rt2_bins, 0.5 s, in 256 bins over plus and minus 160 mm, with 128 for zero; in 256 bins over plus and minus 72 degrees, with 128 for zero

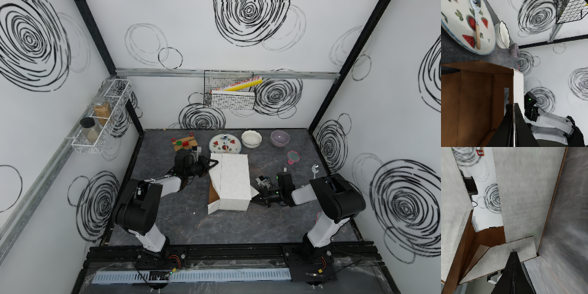R 226 -85 57, -1 96 -28, -6 -28 -96, 0. L 370 81 156, 47 -84 -27, -1 -31 95, 3. Camera -138 82 884, 64 -3 -77, -2 -100 2

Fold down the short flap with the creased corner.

0 129 111 131 128 128 128 255 128 127 127 128 129 128 255
